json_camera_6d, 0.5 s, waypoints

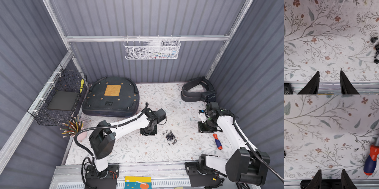R 395 242 811, 1 58 81, 100 -3 1, 33. L 38 256 803, 0 59 81, 100 0 0, 33. Camera 881, -1 -64 -77
{"right": {"position": [0.395, 0.242, 0.811], "rotation": [-0.027, -0.814, 0.580, 1.000, -0.028, 0.008], "gripper": 0.033}, "left": {"position": [0.038, 0.256, 0.803], "rotation": [-0.002, -0.810, 0.586, 1.000, -0.001, 0.002], "gripper": 0.033}}

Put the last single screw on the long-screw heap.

{"right": {"position": [0.394, 0.241, 0.811], "rotation": [-0.031, -0.814, 0.580, 1.000, -0.028, 0.014], "gripper": 0.033}, "left": {"position": [0.034, 0.254, 0.803], "rotation": [-0.017, -0.813, 0.582, 1.000, -0.005, 0.022], "gripper": 0.033}}
